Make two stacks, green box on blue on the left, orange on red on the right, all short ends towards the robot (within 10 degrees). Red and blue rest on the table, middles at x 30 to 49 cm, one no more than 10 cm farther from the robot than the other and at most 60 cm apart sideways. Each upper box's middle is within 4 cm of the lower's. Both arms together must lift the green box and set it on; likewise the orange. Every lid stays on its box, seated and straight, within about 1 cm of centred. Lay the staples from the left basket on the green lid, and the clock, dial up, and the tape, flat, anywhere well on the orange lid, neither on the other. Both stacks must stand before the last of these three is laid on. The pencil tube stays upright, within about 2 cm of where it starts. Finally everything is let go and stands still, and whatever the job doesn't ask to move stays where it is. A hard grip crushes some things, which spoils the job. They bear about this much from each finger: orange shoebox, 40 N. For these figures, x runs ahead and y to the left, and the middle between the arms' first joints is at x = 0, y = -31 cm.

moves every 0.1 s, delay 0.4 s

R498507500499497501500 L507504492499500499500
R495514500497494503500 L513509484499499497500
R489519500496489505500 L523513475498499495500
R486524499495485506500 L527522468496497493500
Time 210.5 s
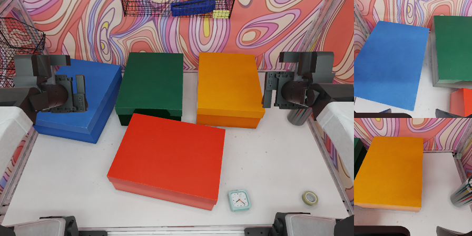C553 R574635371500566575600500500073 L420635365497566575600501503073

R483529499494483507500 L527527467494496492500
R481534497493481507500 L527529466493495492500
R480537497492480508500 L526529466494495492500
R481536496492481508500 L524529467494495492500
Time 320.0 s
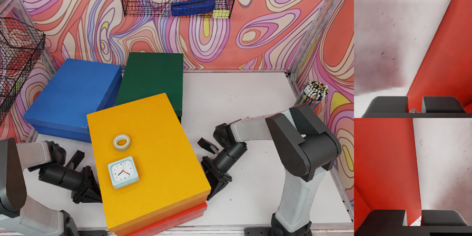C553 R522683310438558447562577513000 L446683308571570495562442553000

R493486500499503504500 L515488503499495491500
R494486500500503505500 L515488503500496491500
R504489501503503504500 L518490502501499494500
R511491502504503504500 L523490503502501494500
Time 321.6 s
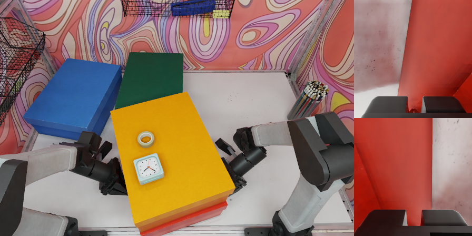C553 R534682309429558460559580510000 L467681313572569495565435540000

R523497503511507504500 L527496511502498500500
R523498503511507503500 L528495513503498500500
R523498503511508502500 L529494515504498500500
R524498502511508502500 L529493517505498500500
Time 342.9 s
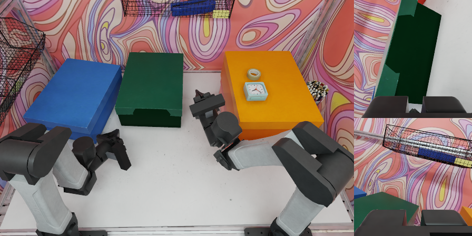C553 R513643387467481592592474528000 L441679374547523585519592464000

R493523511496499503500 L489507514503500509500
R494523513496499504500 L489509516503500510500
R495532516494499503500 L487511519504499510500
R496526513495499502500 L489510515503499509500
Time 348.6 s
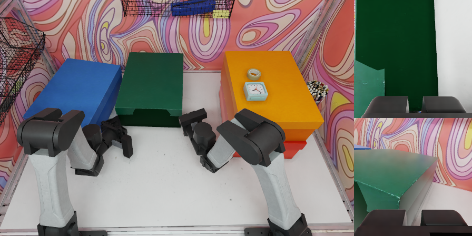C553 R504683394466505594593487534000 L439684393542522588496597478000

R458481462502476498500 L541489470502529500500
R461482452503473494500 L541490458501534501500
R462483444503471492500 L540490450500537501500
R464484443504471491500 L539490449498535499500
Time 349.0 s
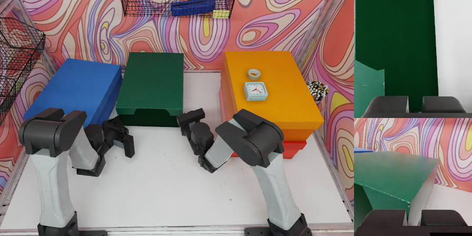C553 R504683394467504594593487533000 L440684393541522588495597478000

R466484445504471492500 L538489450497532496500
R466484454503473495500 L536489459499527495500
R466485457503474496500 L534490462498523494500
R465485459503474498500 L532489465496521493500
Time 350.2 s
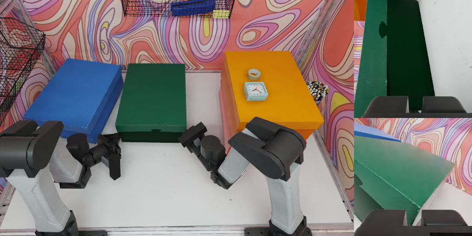C553 R507683375451514586580467551000 L444684372565532569490594466000

R466486469501478502500 L529489476498516491500
R465486471501479503500 L529489479499515492500
R465485473501480504500 L528489481500515492500
R465486473501480504500 L528489481501515493500
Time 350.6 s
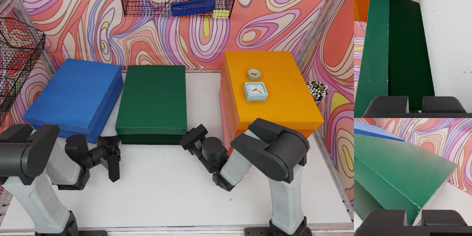C553 R507683372448515584577466554000 L444684369566534568492592462000

R465486473501480504500 L528489481501516493500
R465486473501480504500 L528489481501516493500
R465486473501480504500 L528489481501516493500
R465486473501480504500 L528489481501516493500
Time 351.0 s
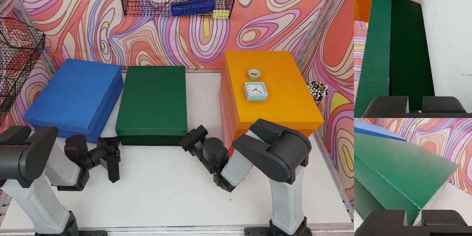C553 R507683372448516584577466554000 L444684369566534567493592461000

R463484471502479504500 L528489482501516493500
R461482470503477505500 L528489483501516493500
R461481471503478505500 L528491484501516493500
R462481473503478505500 L529492486501516493500
R464482473502478505500 L529490484502517493500
R466482472501478505500 L528488482502518493500
R470483462499474504500 L529488470498522491500
R475484453496470503500 L530488458495525489500
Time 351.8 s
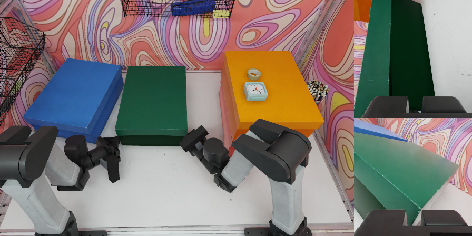C553 R507683372448516584576465554000 L444684369566534567493592461000

R479485446494467502500 L531486450492527488500
R481485444493467502500 L531485447491526487500
R483485444492467502500 L529480451492524487500
R485486444491468501500 L527476457494521488500
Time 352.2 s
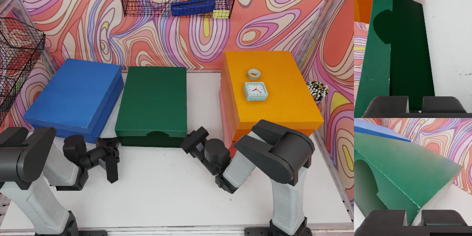C553 R508683366440520578570466563000 L445684365570536561493589455000

R486486444491469501500 L527476459493518489500
R486487446492471502500 L526477465493515491500
R484487455494474503500 L523477476498513491500
R482483461496476504500 L522477480498511492500
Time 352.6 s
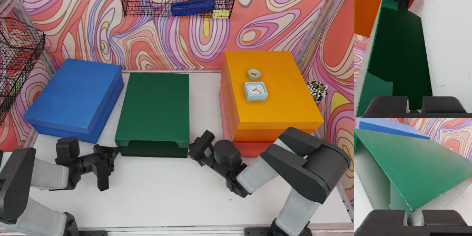C553 R510682354429532563557472578000 L448684352579541546493579440000

R481480466497478504500 L522477482498510492500
R480478469498479505500 L522477482498509492500
R479476474499480506500 L521477486499508492500
R478475478500482507500 L520477490500508492500
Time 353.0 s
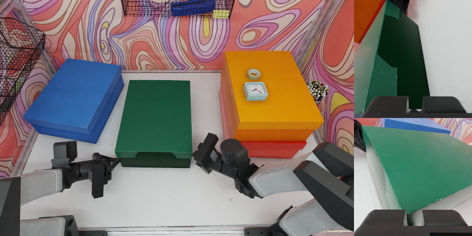C553 R512682347424539552547478585000 L449684344580546538492571430000

R478475479500482507500 L520478492500508491500
R478475480500483507500 L520478491500507491500
R479474479500483507500 L520477490499507491500
R479474479500483507500 L520478489498507492500
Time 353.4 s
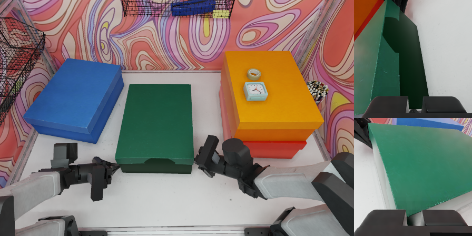C553 R512682342422545544540481590000 L450684339579550534491565425000

R479474482501484508500 L520478493500507491500
R478474486502486509500 L519478497503507490500
R478474488503486509500 L519478498504507490500
R478474488503487509500 L519478498504508490500
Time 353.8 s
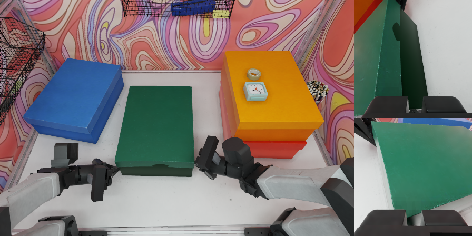C553 R513682339422548539536484592000 L450684336578554531490560421000

R478474488503487509500 L519478498504508490500
R479475488503487509500 L520478498504508489500
R479475489503487509500 L520478498504508489500
R479475488503487509500 L520478498504508489500
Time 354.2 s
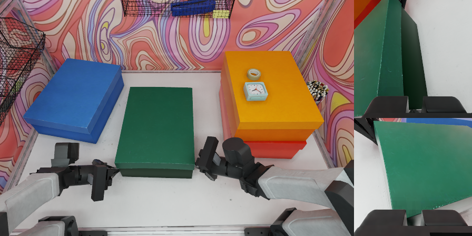C553 R513682338421548538535484592000 L450684336578555532491559420000

R479475488503487509500 L520478497505508489500
R484480489501489507500 L516477501506508490500
R488486490500491505500 L512476504508507491500
R500495492499495502500 L504481507507504495500
R511504494499499498500 L495487510506501498500
R510504494 L496488510506500498500
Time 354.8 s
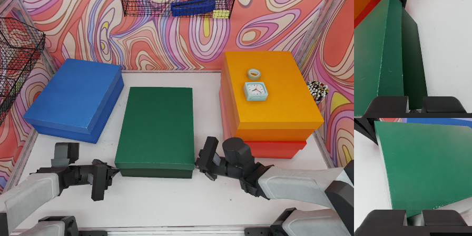C553 R513682338421548538535484592000 L450684336578555532491559420000

R517505496 L486493508504499500500
R525505496501500498500 L478497505
R523508499507496496500 L482496512501501501500
R514509503513492495500 L493493520501504501500
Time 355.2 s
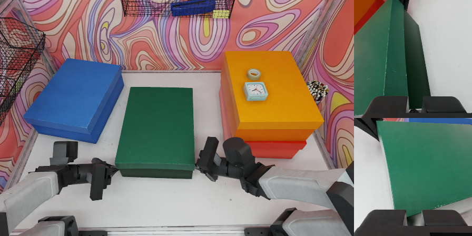C553 R514683337421549537534486593000 L449682338578553533491562422000

R506508507519488493500 L498492525499504500500
R505510508521487491500 L499495525495502499500
R506511507521486490500 L500497523493501499500
R506510508522486490500 L500498522493501499500
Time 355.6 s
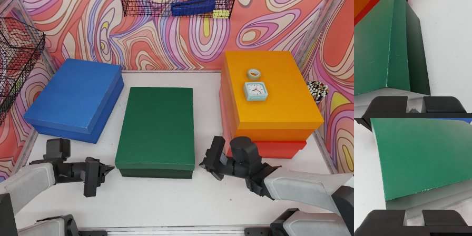C553 R519683340421547540534480592000 L444683339578555531491558419000

R505508508523486490500 L501498522492501499500
R505508508523486490500 L501499522491501499500
R504507508523486490500 L501499522491501499500
R503506508523486491500 L501500522492501500500
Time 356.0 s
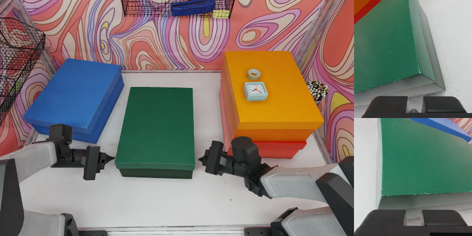C553 R518683346420543541523458588000 L443682348579556525490552415000

R500501511524487492500 L502500521492501500500
R497498513524487492500 L503500520492500500500
R491499508518490493500 L508499512495500500500
R484497505513493495500 L513498503497499500500
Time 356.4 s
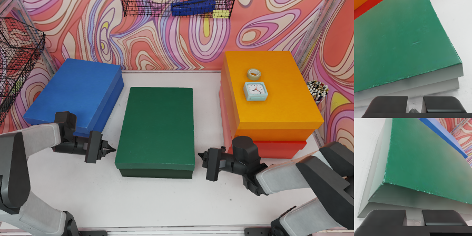C553 R518683353417537542508433574000 L444682356580558517489542410000

R479492502509493498500 L518497496497500498500
R476490498506493500500 L520495495497500496500
R477489494505492502500 L521492490497501493500
R477489491504490503500 L524489488497502490500
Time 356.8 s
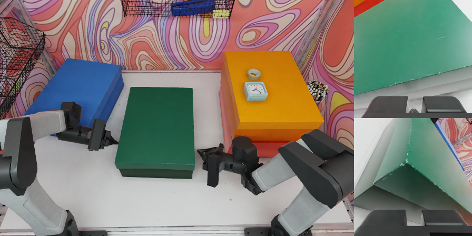C553 R516684355415535540498423564000 L447682360581558513487539409000

R481489481501488503500 L523489482497503489500
R481487472499485503500 L526487476496504487500
R485487463495483502500 L526488466495504487500
R488489455492481502500 L527488458493504487500
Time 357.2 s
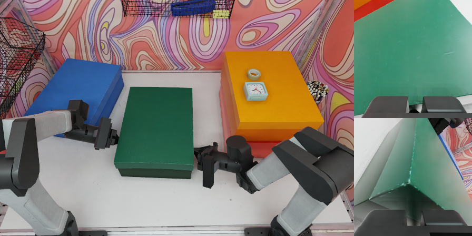C553 R512683355414533538497421561000 L450682361581557513488537408000

R490489450491480502500 L527488452491504487500
R491489448491479502500 L527488450490503486500
R491488447491478503500 L526487449490503486500
R491487447492479503500 L524488449490503487500
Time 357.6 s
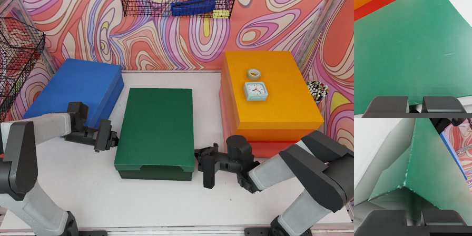C553 R513683350414539532492427568000 L451682355582557512489535407000

R489484450493479504500 L524488450490503487500
R488480453494479505500 L522489452490503488500
R487478455495480506500 L521489453489503488500
R487477457495480506500 L520490454489503489500
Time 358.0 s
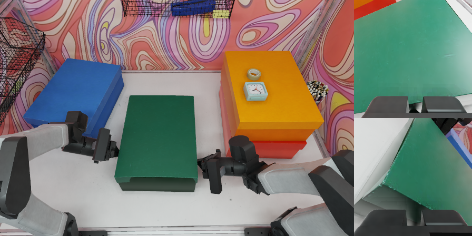C553 R515683340413546520484436575000 L453681344583556508490530405000

R488477458495481506500 L520490455489503489500
R489477459495481506500 L519491454489504489500
R489477460496482506500 L518491455488504490500
R489477462497482506500 L517492457489504491500
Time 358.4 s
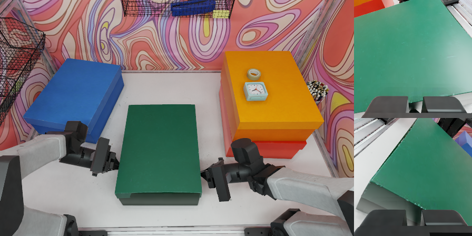C553 R517682328414550506474447581000 L455681332583555503489521403000

R489477465498483506500 L516493460490505492500
R489477469499484507500 L515494463490504493500
R488477476501486508500 L513494469492504493500
R487477480502487509500 L512494473492503493500
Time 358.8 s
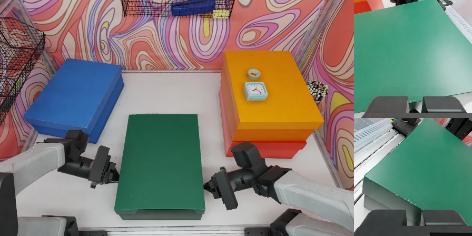C553 R519682315417554490463459583000 L457681319584555493486510402000

R487477482502488509500 L512494475493503493500
R488477484502489509500 L512494478494503493500
R488477485502489509500 L512494478494502493500
R487477486503489509500 L511494479494502493500
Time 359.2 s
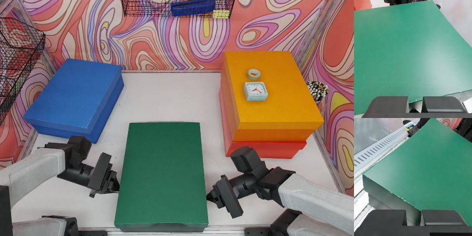C553 R520682309419556482457464583000 L457681313583555487482504402000

R487477486503489510500 L511494479493502493500
R487477487503490510500 L511494479493502493500
R487478490503491510500 L511494482494501493500
R487478492503491510500 L511494485495500493500
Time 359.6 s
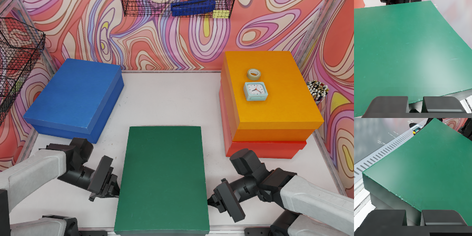C553 R521682306420556478454467582000 L458681310582555483479501402000

R487478494503492510500 L510494486495500492500
R487478494504492510500 L510494487495500492500
R487478495504492510500 L510494487496500492500
R487478496504493510500 L511494489496500492500
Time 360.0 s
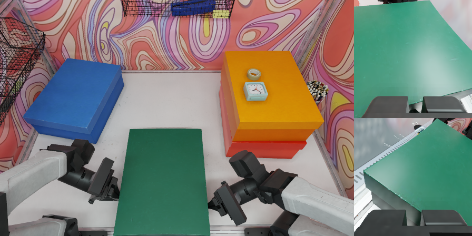C553 R521682304421557476452468582000 L458681308581556481477499403000

R487478496504493510500 L511494489496500492500
R487478496504493510500 L511494489496500492500
R487478496504493510500 L511494489496500492500
R490481498503494509500 L508495491497499492500
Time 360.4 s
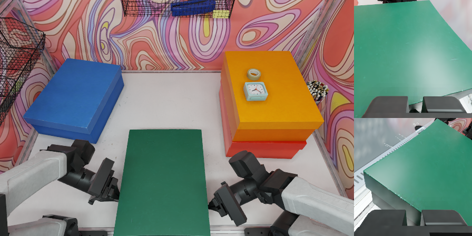C553 R521682303421556475452468581000 L458681307581556480477498403000

R493485500503496508500 L506495494497498493500
R499490502503499505500 L499499496498498497500
R505496503503500502500 L493503498498499501500
R514497503503501501500 L483504501499499502500
R522499502503500500500 L475503504502499503500
R514496503505498503500 L475493519506495504500
R503492504507496505500 L479484532509492506500
R497491503507496505500 L483481535508490506500
R498492501505497504500 L483480533505487506500
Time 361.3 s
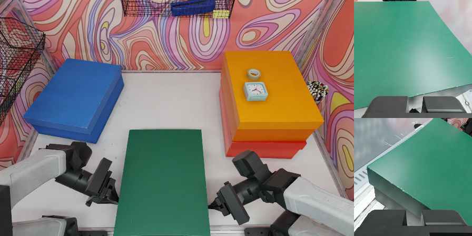C553 R527683303422558477454472584000 L453681306581555480481491402000

R498493502504498503500 L482479531503484507500
R498494501503498503500 L481478532502482507500
R499494501503499502500 L480478534501480506500
R499494501503499502500 L479479535500479506500
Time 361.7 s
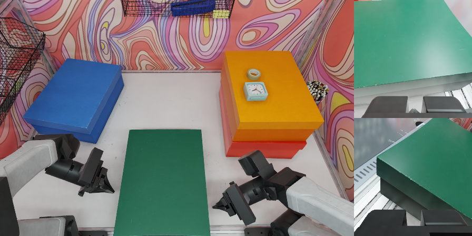C553 R527683304421557477453468582000 L448675317579560492491500400000

R499494501503499502500 L480481532499480505500
R499495501502499502500 L480482532498479505500
R499495501502499502500 L479483534498478504500
R499495501502499502500 L480485531498479504500
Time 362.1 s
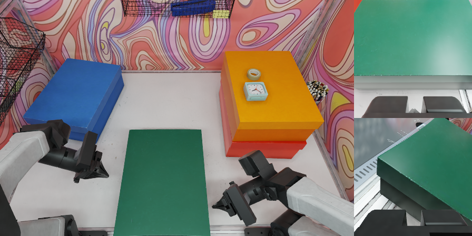C553 R527682304421557477453467582000 L443669328576565508508503400000

R499495501502499502500 L479485530497478503500
R499495501502499502500 L478485532498477503500
R499495501502499502500 L479486530499479502500
R498496501 L478486530499478502500
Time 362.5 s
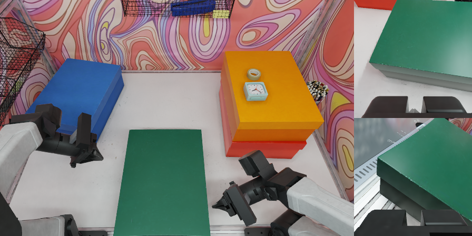C553 R527682304421557477453467582000 L438664338571568521523506403000

R499497501 L476486532499476501500
R499498501 L478488528499479501500
R499498501 L477488528500477500500
R499498501 L476489531501476500500
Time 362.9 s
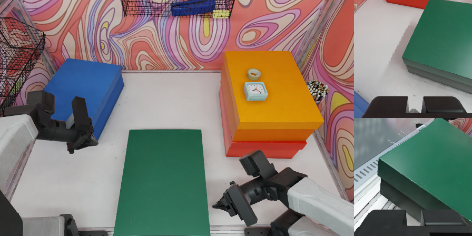C553 R527682304421556477453466581000 L433659349564569535540509409000

R499498501 L478490526500479500500
R499498501 L477491526500477499500
R499498501 L474491530502475499500
R499498501 L478492524502479499500
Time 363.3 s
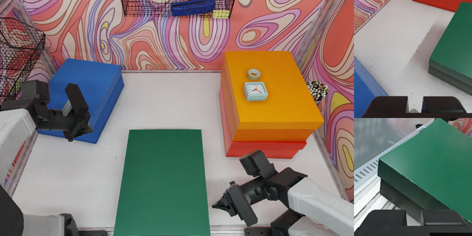C553 R527682304421556477453466581000 L427655361553568551559514420000

R499498501 L478495523502477498500
L476496528503475498500
L475506529502472497500
L476517525500470495500
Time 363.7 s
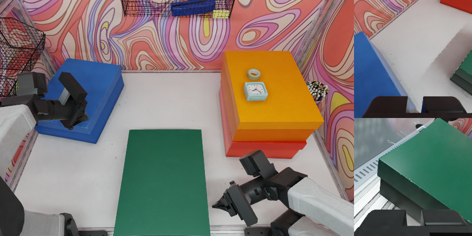C553 R527681304420556477453466581000 L421653370542566563572517433000

L476517523501470494500
L477520519501471493500
L477522517502472493500
L476521517504472493500
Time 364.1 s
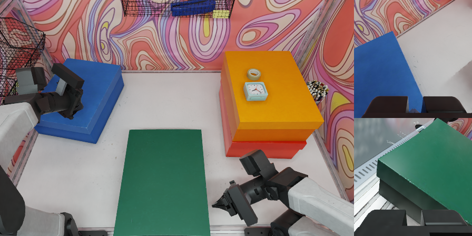C553 R527681304420556478453465581000 L415650381527559576585523452000

L474522515505473492500
L472522514506473492500
L469523512507474491500
L466523511508475491500
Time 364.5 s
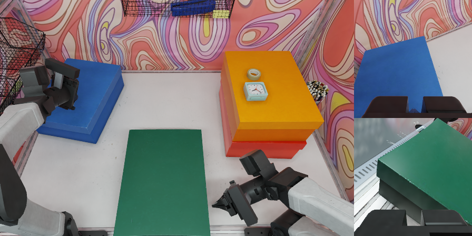C553 R527681304420556478453465581000 L406651392506548588596523481000

L470531506506479492500
L472538502504482492500
L480544495500487494500
L487544491497491495500
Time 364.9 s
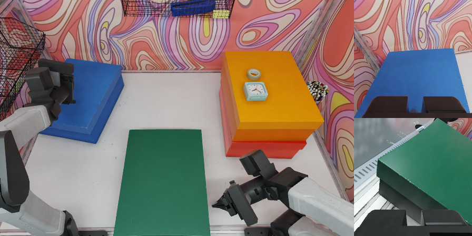C553 R527681304420556478453465581000 L399653400488534593598519506000

L492533489496494496500
L494527488495496496500
L496527487494497496500
L496531486493497496500
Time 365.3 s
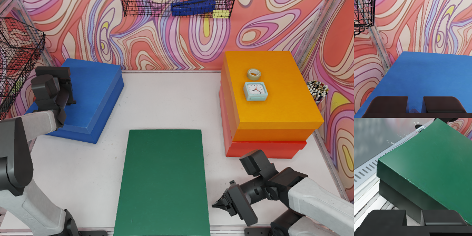C553 R527681304420556478453465581000 L394661402479530593597515517000

L496533485492497496500
L496536484491497496500
L497539483490497496500
L497541482489497496500
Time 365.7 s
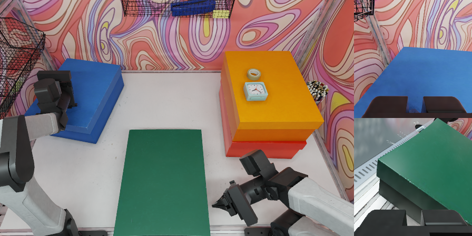C553 R527681304420556478453465581000 L394662402479530593597514518000

L497544481489497496500
L497544481489497496500
L497544481488497496500
L497544481488497496500
L497544481488497496500
L497544481488497496500
L497544481488497496500
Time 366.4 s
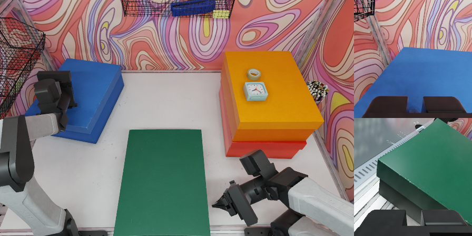C553 R527681304420556478453465581000 L394662402479530593597514518000

L497544481488497496500
L497544481488497496500
L497544481488497496500
L507547481487500494500
L517551480486502492500
L531550483487505490500
L543549484487508490500
L546549484487509490500
L553549485487511490500
L557549484487511489500
L558549484487510490500
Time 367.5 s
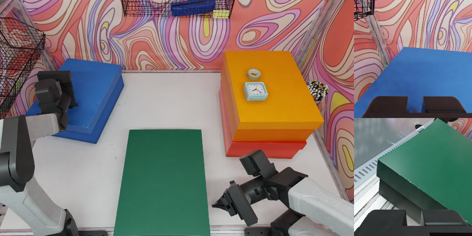C553 R527681304420556478453465581000 L396662403478530593597513519000

L557550484486510490500
L553549484486509491500
L550549484487509491500
L548547485487509491500
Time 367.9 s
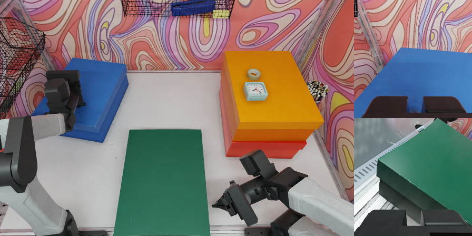C553 R527681304420556478453465581000 L405662404482529594598511516000

L547546486487509492500
L541544487487508493500
L537542488488508493500
L525539489489505495500
